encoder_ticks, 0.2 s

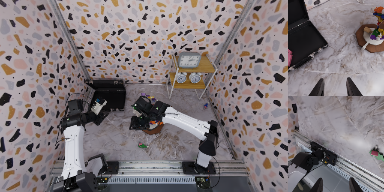R joints 60 105 103 -60 -20 53, 170 108 214, -8 53 -84, 19 -82 -54, 36. L joints 20 59 60 -58 38 45, 257 288 240, 62 -45 -64, -60 -80 -2, 34. Camera -129 62 879, 64 -2 -77, 0 -100 2
2727,3246,3217,1363,1822,2649,36,2273,2714,2733,1387,2484,2562,34

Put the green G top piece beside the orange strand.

2763,3289,3232,1362,1839,2686,37,2273,2714,2733,1387,2484,2562,35
